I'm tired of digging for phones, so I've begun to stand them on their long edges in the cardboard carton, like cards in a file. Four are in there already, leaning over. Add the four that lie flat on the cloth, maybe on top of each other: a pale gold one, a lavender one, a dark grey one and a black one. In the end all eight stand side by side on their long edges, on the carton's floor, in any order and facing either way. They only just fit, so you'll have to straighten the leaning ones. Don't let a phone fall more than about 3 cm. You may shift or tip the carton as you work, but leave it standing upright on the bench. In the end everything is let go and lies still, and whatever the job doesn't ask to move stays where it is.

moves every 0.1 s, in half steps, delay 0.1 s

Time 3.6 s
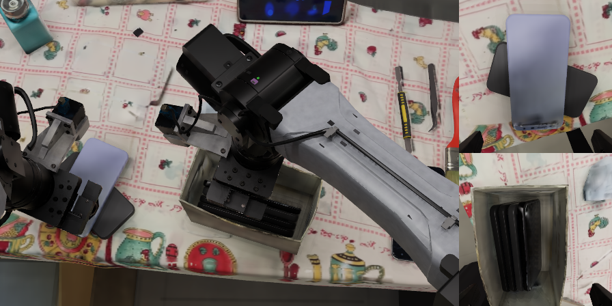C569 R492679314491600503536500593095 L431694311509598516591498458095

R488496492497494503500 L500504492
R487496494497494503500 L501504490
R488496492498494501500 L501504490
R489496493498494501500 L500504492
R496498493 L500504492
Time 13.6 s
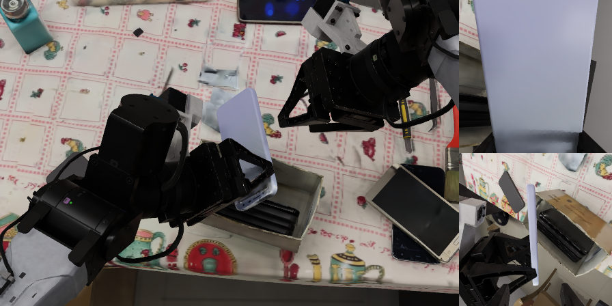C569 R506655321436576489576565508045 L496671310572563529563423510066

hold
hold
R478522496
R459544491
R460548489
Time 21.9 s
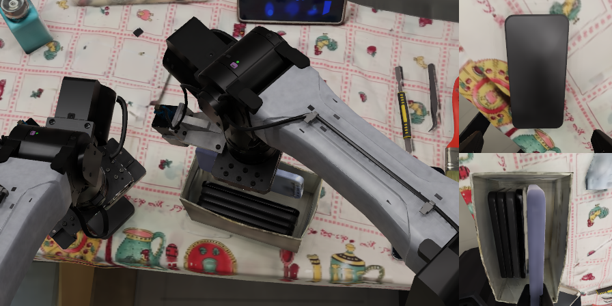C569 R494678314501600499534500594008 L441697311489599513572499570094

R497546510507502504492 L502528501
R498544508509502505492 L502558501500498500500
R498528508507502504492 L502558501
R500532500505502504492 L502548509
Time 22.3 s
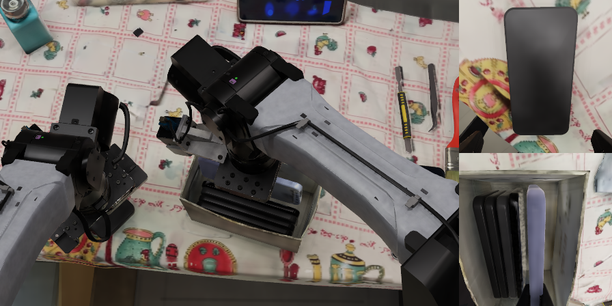C569 R494686314501600500534500594008 L441702309489599510572501570094

R498534493505502504492 L503534519511498499500
R502536486502502501492 L503532519511498499500
R503526482 L503530513506498500500
R503510490504502501492 L501520513506498500490
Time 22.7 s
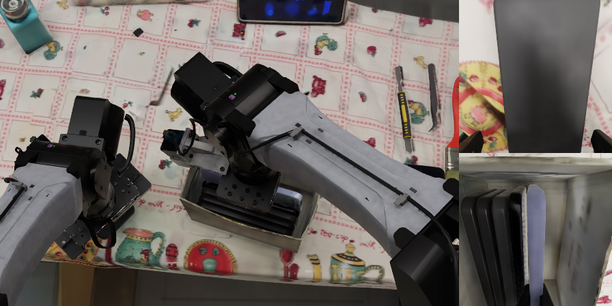C569 R495692313502600499533500594008 L441709309489599511572501570094

R504504493 L501514513506498500490
R504498495 L502508509506498500485
R505496495 L501506504504498499490
R505496495502504501514 L499504502502498501460
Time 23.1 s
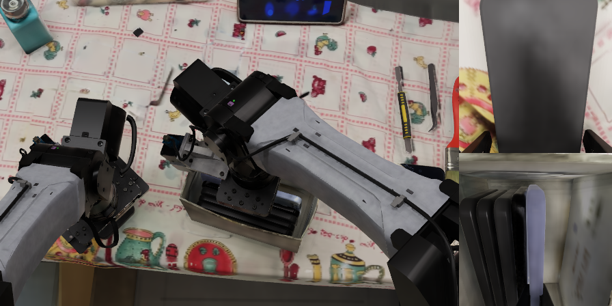C569 R494694312502600500533500594008 L441710311489599513572499570075

R505496495502504501507 L499504498500498500460
R503496497 L501504498500498500460
R503502497 L501504498500498500460
R503492497 L501504498500498500460
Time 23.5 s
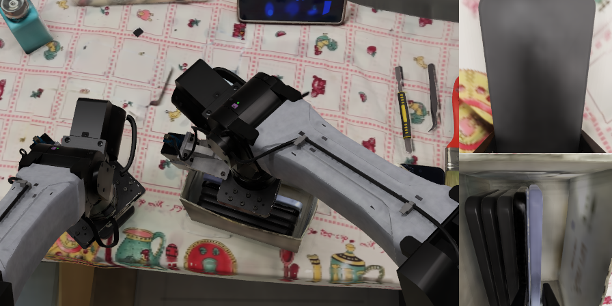C569 R494692312501600501534499594015 L441710311489599513572499570066

R502480499 L499504498
R502462499 L499504496
R499448502498500501500 L499504496
R499446502 L499504496
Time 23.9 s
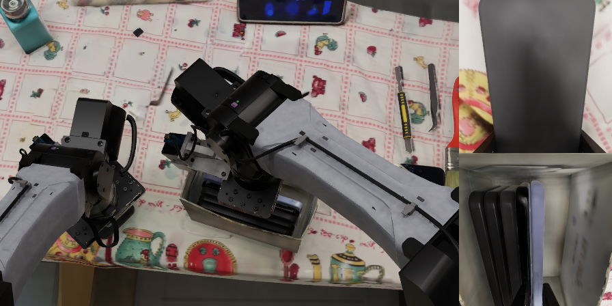C569 R495689312502600501535499594015 L441710311489598513571499570066

R502452499 L499504496
R505462495494498500500 L499504496
R505470497494500500500 L499504496
R502472499494500500500 L499504496
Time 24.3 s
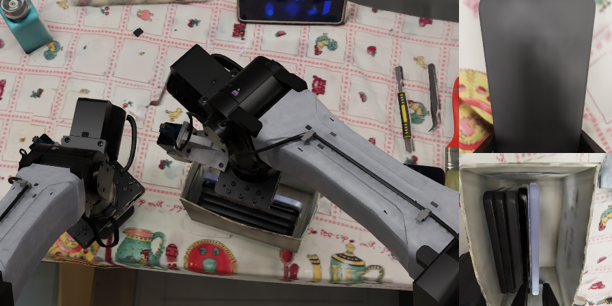C569 R494684312501600501535499594015 L441710311489598513571499570066

R501474498494500500500 L499504496
R501474498494498500500 L499504496
R501480498493500502500 L499504496
R501488498494500500500 L499504496
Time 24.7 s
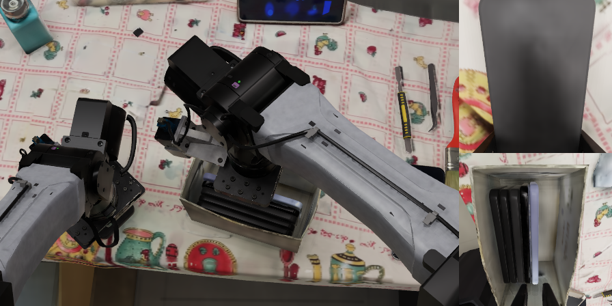C569 R495680312501600501535499594015 L441710311489598513571499570066

R501494498494498500500 L500504494
R498494499 L499504496
R499496502 L499504496
R497496503 L499504496
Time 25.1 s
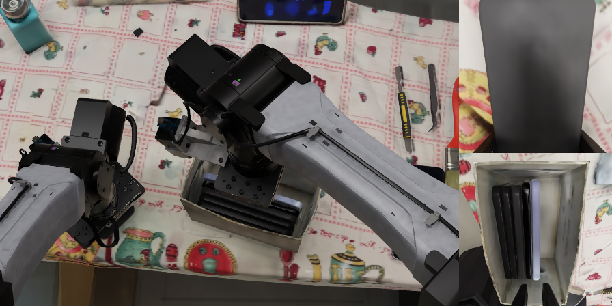C569 R495679311502600500535499594015 L441710311489598513571499570066

L500504494
R498504499 L502504494
R500508500 L499504496
R502508501 L499504496
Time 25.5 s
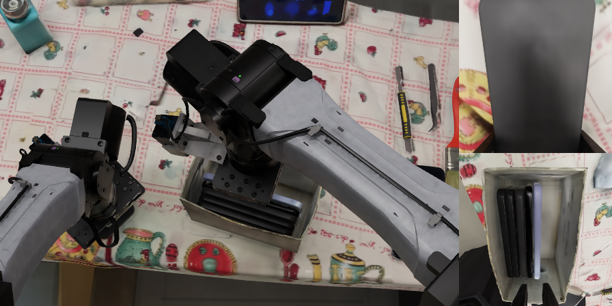C569 R494678311500600499534500594015 L441710311489598513571499570066

R500506500 L500504494
L500504494
L499504496
L499504496
R501492498496510505500 L504474495501502498490
R502484499491518510500 L506444493
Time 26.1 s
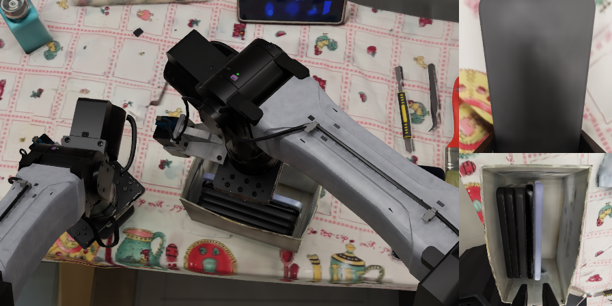C569 R494679311501600498534502594015 L441710311489598513571499570066

R503478497488526515500 L510416494503502497490
R503480497490522512500 L511420505505502495490
R500478492488522513506 L527416507512506487490
R501472490486526515506 L540420497514510481490
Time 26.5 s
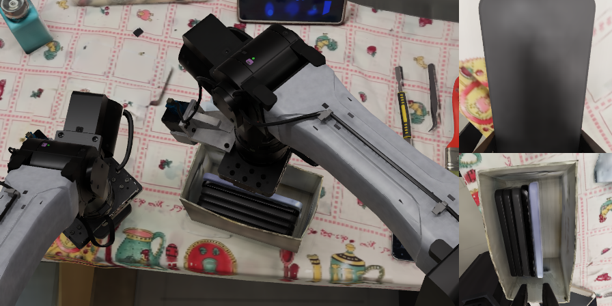C569 R495677312496600493542508590016 L442703310490599513571498570066

R501468490485528517500 L553412490515514475490
R503466490483532518500 L562404492520516472490
R504464487483534518500 L568404494521516468490
R500462485485532519500 L567414491521516470490
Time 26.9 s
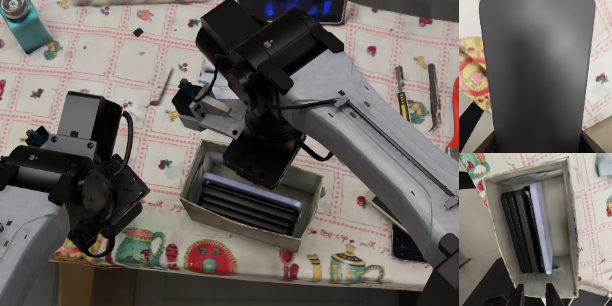C569 R496674312488598486552518584020 L449693308501598520575487565066

R500458485484534520508 L569416490522516467490
R500452485483536524508 L575418490522518465490
R499454487486532521500 L566426495521514468490
R498450485485534523500 L574426495525516463490
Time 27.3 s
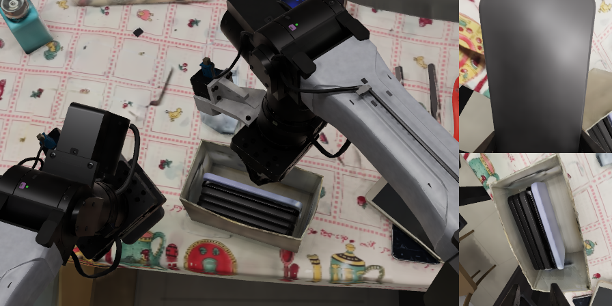C569 R497671312477595480562530572028 L458685304515595525577472557066

R498448485483536524500 L581428493528518460490
R498454485486530521500 L567436498526514466490
R500452485483532522507 L573444499527516462490
R498452485481536524507 L580456497528518460490
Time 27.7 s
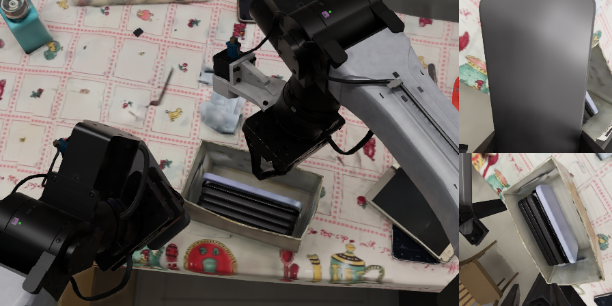C569 R497667311466591477569541559029 L468678301531590531577457548066

R498458485485528519500 L564462501524514467490
R498458485485528519500 L570456503527516464490
R498462483485528519500 L568452508529512462490
R498462483485528519500 L571454507531514463490
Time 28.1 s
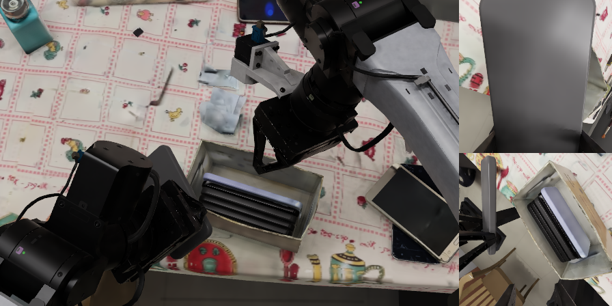C569 R498663311455586476573551545034 L475678297543584533574446540066

R498468483489522516500 L558452510525510470490
R498474485490518514507 L552448516525508470490
R498480485489516511507 L549448518524508471490
R499480487490516512500 L548452513524510471490
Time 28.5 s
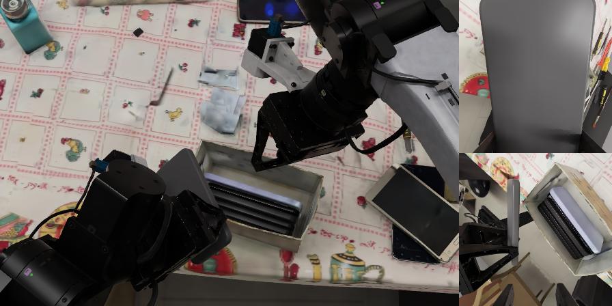C569 R498659311448582477574557535039 L481677296551578536570438534066

R499480487491516510500 L545450510524510473490
R499480487493514511500 L542448512524508473490
R499480489493514509500 L542446512523508475490
R499482489493512509500 L540446513521508475490
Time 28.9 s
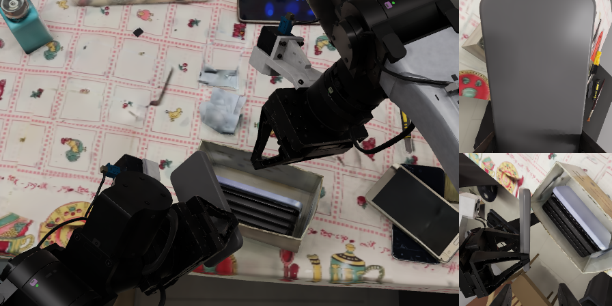C569 R498657310444579477574561528041 L485677295557574537568433530066

R499482489495512509500 L540448513521508475490
R499486489496510507500 L531448515521506477490
R499486489498506506500 L527450514520506481490
R498488491500504506500 L525448515519504483490
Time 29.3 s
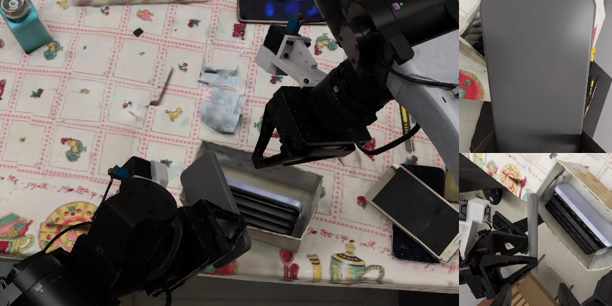C569 R498656310441578477574563523041 L487677294560571537566430527066

R498490493500504506500 L523448515517504482490
R498490493501504504500 L521450514517504484490
R499490496 L521450514517504484490
R499494496 L519454514516504486490
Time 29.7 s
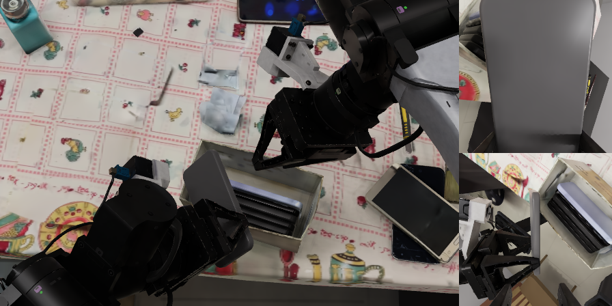C569 R498655309440577477574564522041 L488676295562569538565428526066

L516462511511504489490
L511472507508504492490
L507478504505502495490
L505484504505502497490
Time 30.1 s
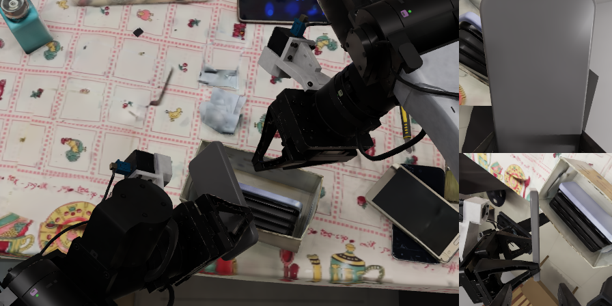C569 R498655309439576478573565521041 L490672296565564541561424522066

L501492502
hold
hold
hold
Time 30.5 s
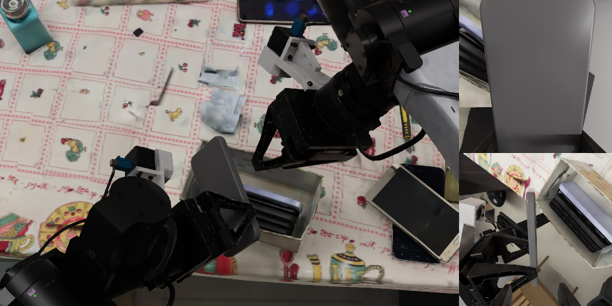C569 R498655309439576478573565521041 L491671296566563541560423520066

R481522493
R461542483
R459542484501498498500
R455540490
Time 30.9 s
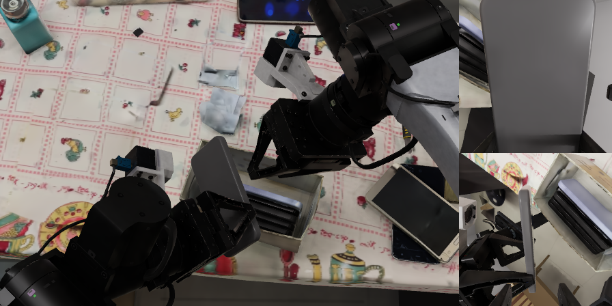C569 R496660306440576476574565520041 L491671296566563541560423520066

R456538500508502502500
R465538501506502500500
R470528504506502500500
R481510509508502500495
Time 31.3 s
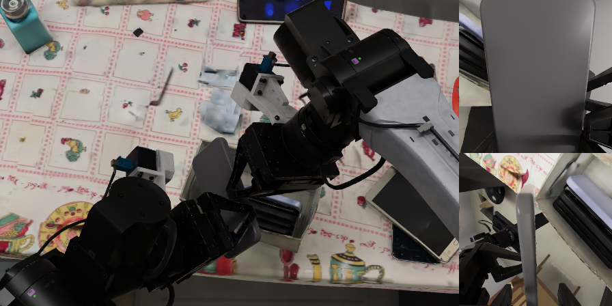C569 R490666304440576475573565520041 L491671296567563540560423520066

R490506508506502500495
R496504505
R497502503
hold
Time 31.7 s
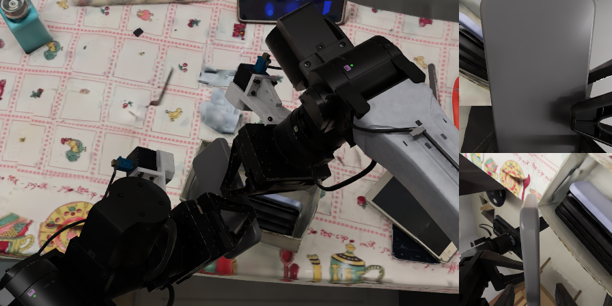C569 R489667305439576477573565520036 L491671296567563540560423520066

hold
R499500502503498497489
R501502502503500497489
R501502502503500497495
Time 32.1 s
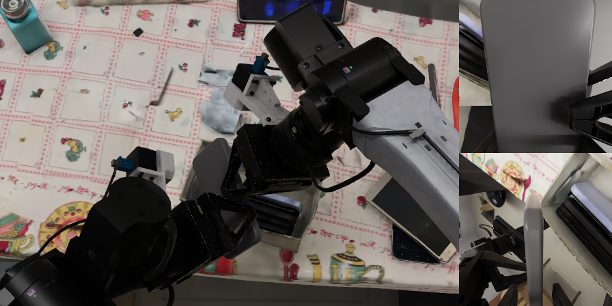C569 R488667305439576477573565521029 L491671296567563540561423520066

hold
hold
hold
R499498502499500502474
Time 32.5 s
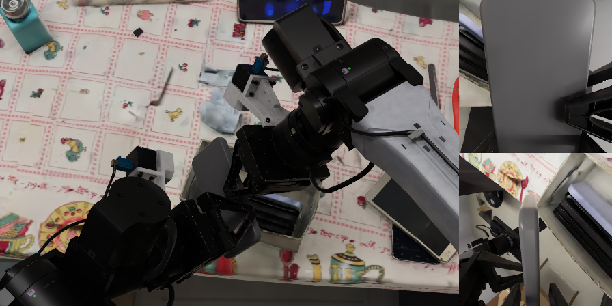C569 R488668305440577478574564522026 L491671296567563540561423520066

R500498500499500502474
R500498500500500500490
R501500502500500500490
R501500502500500500490 L500502500500500500529
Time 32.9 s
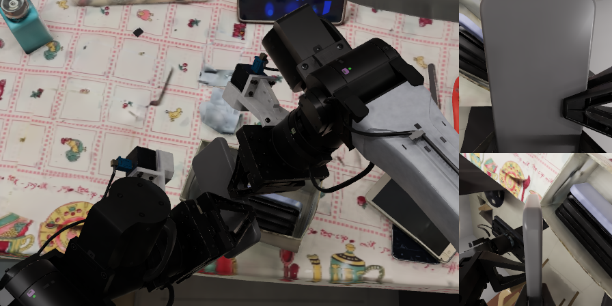C569 R488667305439576478573564522010 L491671296567563540560423520066

L500500500500500500529
L498500499500500500525
R499498498
R497496495 L482488489
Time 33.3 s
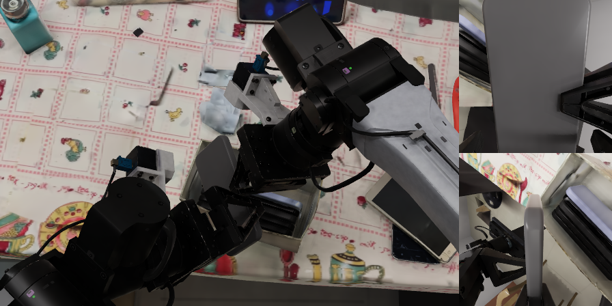C569 R489668305440577479574563523010 L491670296567562541560422519094

R497496495 L466474480
R501498502504488495490 L450464478497502503500
R504500509512474487490 L444468476494508507500
R506504516520464481490 L443488488490516512495
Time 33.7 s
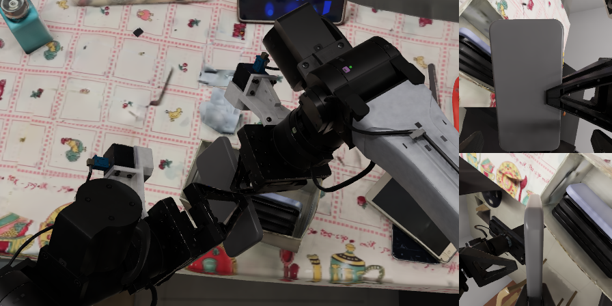C569 R489667305441578478574563524010 L485663297567558547557420518094

R510512517525456476490 L446512491486526515495
R515518512524454473490 L454526500484532514492
R519518514524454471490 L466526503484540512494
R520518516525454470490 L476520504487544509492
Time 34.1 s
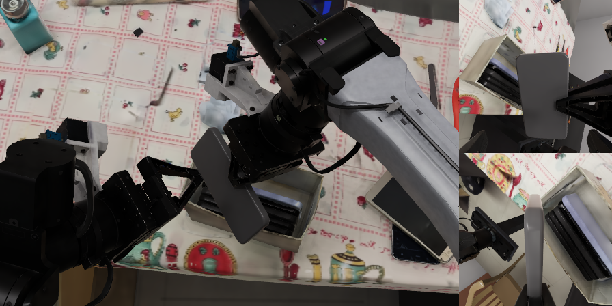C569 R489667309453585477573552544010 L474661303562564546562425520086

R522518517527452470490 L477512508492544506495
R522516517527452470490 L476508510495540503493
R524518517525452470490 L474506512495538503495
R524518519526452468490 L473502513495536503492
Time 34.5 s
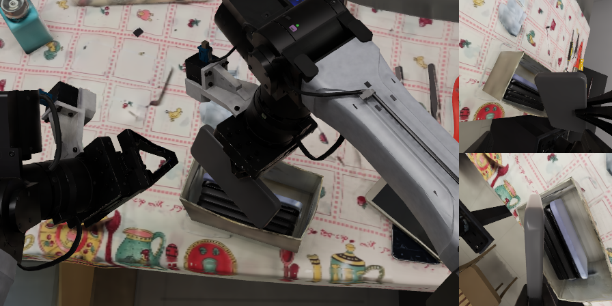C569 R490668311470593481565535567010 L466664312563570534570430514075

R523518521526452468490 L473502515493536502495
R523518521525456470490 L476504512492532500493
R523516521523460471490 L482506505492530498495
R521516520520466474490 L488504497490526497500
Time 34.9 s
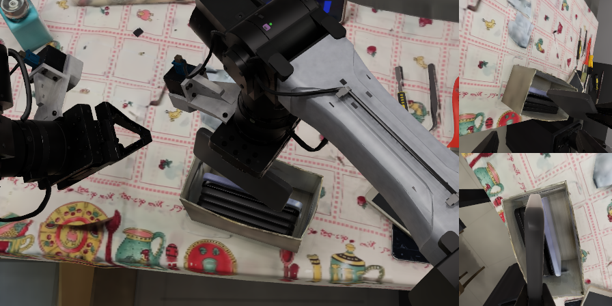C569 R491669313483598487554521581010 L459664319562573528575434506067

R516512517514476481490 L500500485491520493500
R514512516511478482490 L502500484489516493495
R513512514511480484490 L502502484488512492494
R511514513511482484490 L501502488486510492500
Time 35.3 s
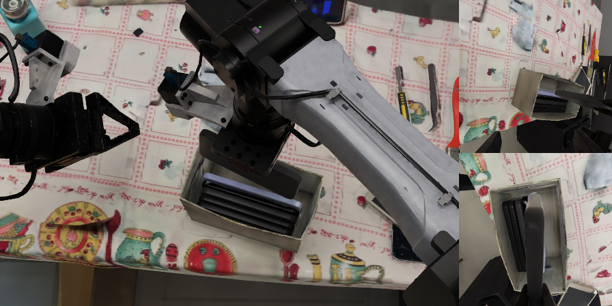C569 R493670315491599492546512588010 L456665321562574524577436499062

R509514513508484486490 L501502488486510492500
R509514513508484486490 L501502488488510492500
R508516515508484486490 L501502488487508494500
R506514514510484486490 L501502488485508494500
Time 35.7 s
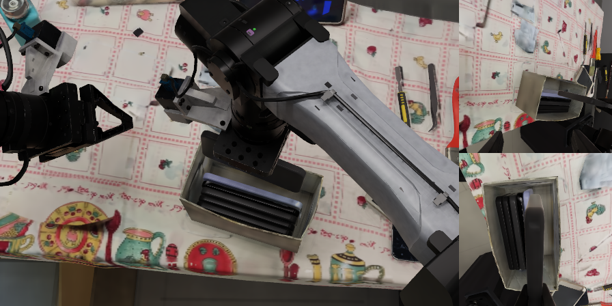C569 R494671316495600495540507591010 L455665324562575522577437496060

R505512512508488488490 L503504482485506494500
R505512512507492491490 L506504479486504492500
R504512509504494493490 L507506473486504492500
R504512509504496493490 L510504472486504492500
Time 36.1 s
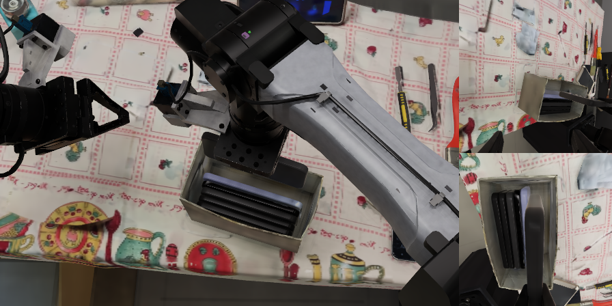C569 R494671317497600497537504593010 L454664326562575521578437494060

R504512509504496493490 L510504472484502491500
R502510507502496494490 L511504474484502491500
R501508502 L510504478486502492500
R502506501 L509502484489502493500
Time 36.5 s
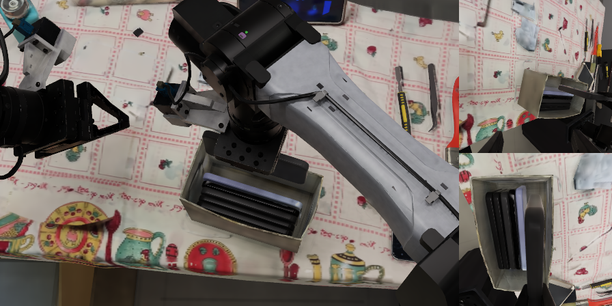C569 R495672318500600498535502594010 L454665324563575519577437496060

L507498489493500494500
L506496493
L505498497
hold
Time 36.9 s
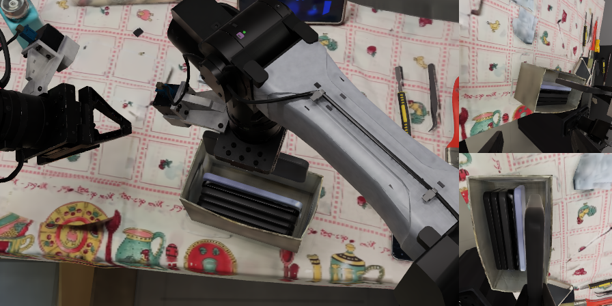C569 R495672318500600498535501594010 L455665322565574515576435498060

hold
hold
hold
hold
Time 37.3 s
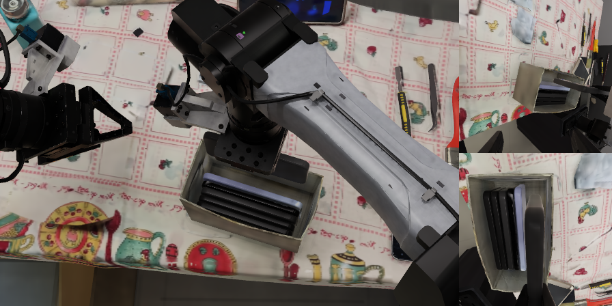C569 R495673318501600498535502594010 L455665322565574515575434498060

hold
R495506503503500503490
R490516506505500504490
R490528508505500505490
R489530509507500506490
R490534512509502507490
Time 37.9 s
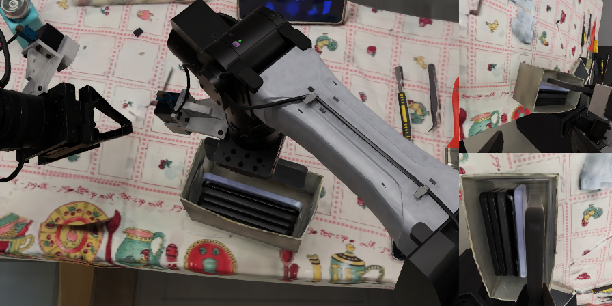C569 R495677317501600497534502594010 L455665322565574516575434498060

R490536512509502507490
R491536510508502508490
R489536509508502508490
R489534503509502507490
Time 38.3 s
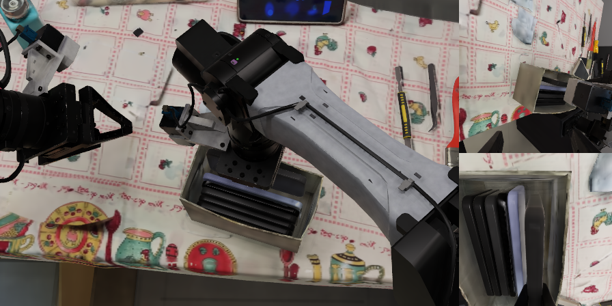C569 R495687317502600497534503594010 L455665322565574516575434498060

R488530497509502507490
R491520493507502506490
R493510494505502505490
R496494499505504505490
